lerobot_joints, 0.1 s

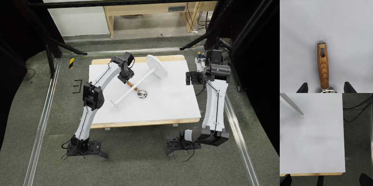R joints -13 77 96 -83 -5 -11, 276 -357 306, 45 -1 -89, -2 -100 0, 95. L joints -32 142 135 -71 3 -74, 445 23 80, 15 -14 -98, 65 -73 20, 51. Camera -151 -49 997, 47 0 -88, -5 -100 -2
{"right_j1.pos": -13.2, "right_j2.pos": 77.2, "right_j3.pos": 96.4, "right_j4.pos": -83.1, "right_j5.pos": -5.5, "right_j6.pos": -11.1, "right_grip.pos": 100, "left_j1.pos": -32.0, "left_j2.pos": 142.2, "left_j3.pos": 134.9, "left_j4.pos": -71.3, "left_j5.pos": 2.6, "left_j6.pos": -74.4, "left_grip.pos": 54}

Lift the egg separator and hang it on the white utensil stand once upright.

{"right_j1.pos": -13.2, "right_j2.pos": 77.2, "right_j3.pos": 96.4, "right_j4.pos": -83.1, "right_j5.pos": -5.5, "right_j6.pos": -11.1, "right_grip.pos": 100, "left_j1.pos": -31.8, "left_j2.pos": 145.0, "left_j3.pos": 137.6, "left_j4.pos": -73.5, "left_j5.pos": 4.5, "left_j6.pos": -77.0, "left_grip.pos": 53}
